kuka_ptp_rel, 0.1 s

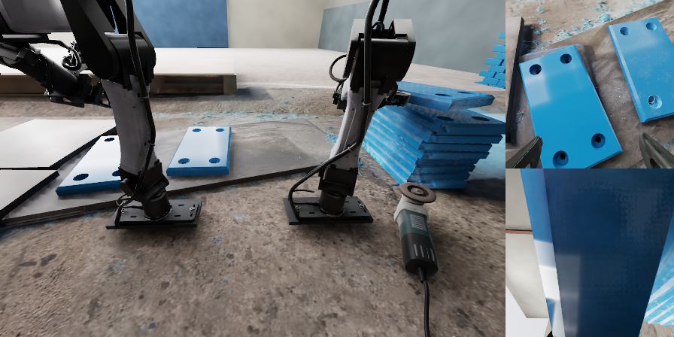R joints -22 79 36 41 53 89, 290 -492 258, 26 -96 -1, -4 0 -100, 30. L joints 67 80 78 -79 43 74, 205 422 239, 67 -14 -73, -19 -98 2, 91. Camera -416 4 419, 84 -4 -54, -4 -100 1

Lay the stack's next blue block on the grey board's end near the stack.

R: PTP_REL {A1 3.57, A2 -1.42, A3 0.38, A4 -0.69, A5 -0.14, A6 0.06}
R: GRIP(0.0)
L: GRIP(91.8)
